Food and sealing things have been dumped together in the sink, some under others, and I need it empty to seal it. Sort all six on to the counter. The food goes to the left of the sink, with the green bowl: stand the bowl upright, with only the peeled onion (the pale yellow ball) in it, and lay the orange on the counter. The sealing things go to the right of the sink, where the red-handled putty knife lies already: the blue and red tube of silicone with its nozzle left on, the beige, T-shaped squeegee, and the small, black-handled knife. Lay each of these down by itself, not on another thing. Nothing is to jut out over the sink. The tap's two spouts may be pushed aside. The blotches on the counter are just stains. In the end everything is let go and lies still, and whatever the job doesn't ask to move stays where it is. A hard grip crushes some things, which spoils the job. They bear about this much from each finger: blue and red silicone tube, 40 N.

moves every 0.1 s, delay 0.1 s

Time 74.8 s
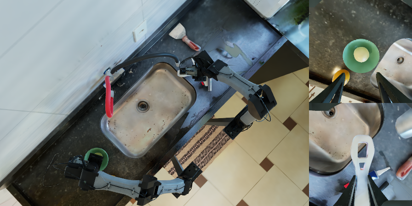C585 R553797323471595512501488599027 L423781201483598505531500595071

R532501533503516500490
R525501524502513499490
R524501524502512500490
R525501528502512500490
R530502536502515501490
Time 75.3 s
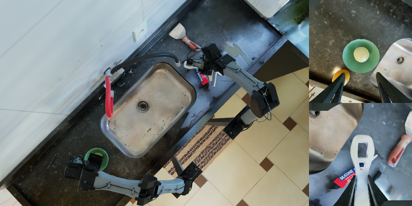C585 R563797334472594518517487598027 L423782201483598505531500595071

R521502528502511501490
R517503530502511501490
R517505534501511502490
R522506541501513503490
R516508531500510502490
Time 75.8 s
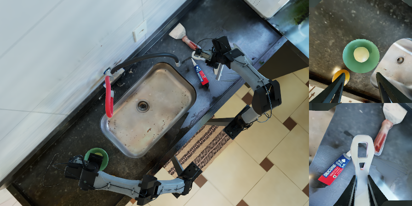C585 R574796346473593525532485593027 L423782201483598505531500595071

R514509530500509502490
R514510534500509503490
R520511541500511503490
R516511531499509502490
R513513531499506502490
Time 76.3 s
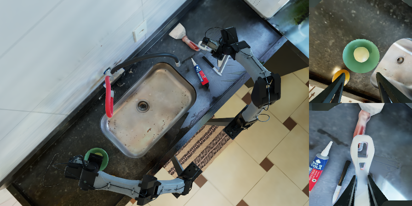C585 R582798358473592528544485589027 L423782201483598505531500595071

R512514534500505502490
R516517538500505501490
R514517529499504500490
R510517524
R506518520
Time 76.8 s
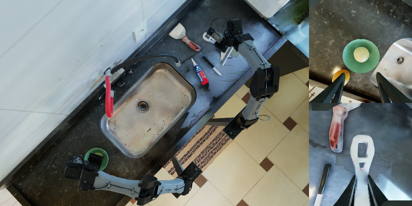C585 R587801370473591531550486586027 L423782201483598505531500595071

R506519519
R507520515
R506517512
R504516509
R502516508
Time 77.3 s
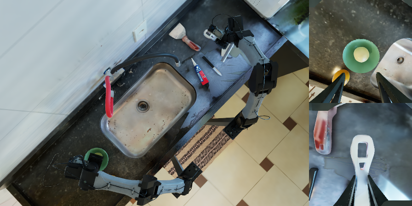C585 R589804375473591531550486586027 L423782201483598505531500595071

R502518507
R502519508
R502518508
R502517507
R501514506
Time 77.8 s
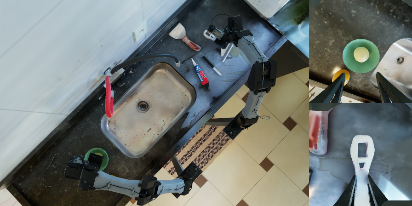C585 R589807375473591530549487586027 L423782201483598505531500595071

R502513505
R502513504
R502513504
R502513504
R502513504
R501510503
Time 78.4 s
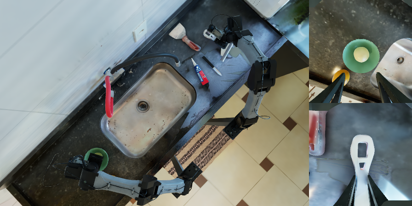C585 R589810376473592529549487586027 L423782201483598505531500595071

R501504503
R500499503
R500498502
hold
hold
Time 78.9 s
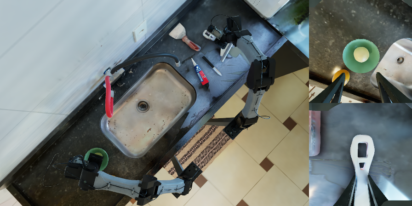C585 R589811376473592529549487586027 L423782201483598505531500595071

R500499500500500500524
R500498500500500500524
R501493499500500500519
R502487498
R504473496
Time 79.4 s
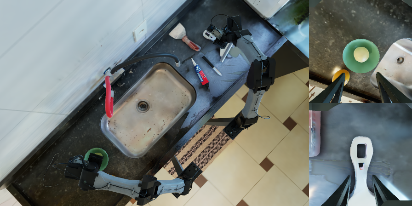C585 R589810376473592529549487586049 L423782201483598505531500595071

R505459496
R504448497503500501500
R503440499506500501500
R501445501507499501500
R501456500506499501500
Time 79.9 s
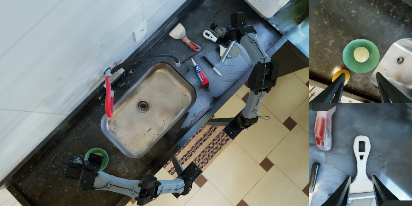C585 R591798375474593527549489586049 L423782201483598505531500595071

R501471498503499501500
R501480497
R500482498
R500484498
R499485498
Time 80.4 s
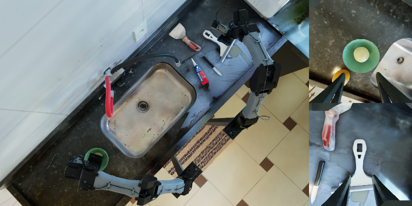C585 R591795375474593527549488587049 L423782201483598505531500595071

R499485498
R499485499503500501500
R499487500503500501500
R499492499
hold
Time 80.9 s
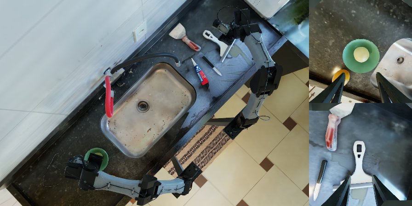C585 R591790375473591530549486586049 L423782201483598505531500595071

R500504499
R500505499
R500504499
R500504499
R500504499
R500504499
R500504499
R500504499
R500504499
R500504499
R500504499
R500504499
R500504499
R500504499
R500504499
R500504499
R500504499
R500503499
R500502500
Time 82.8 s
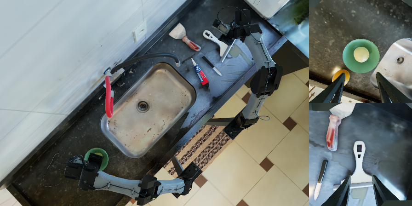C585 R591790374473592530549486586049 L423782201483598505531500595071

done
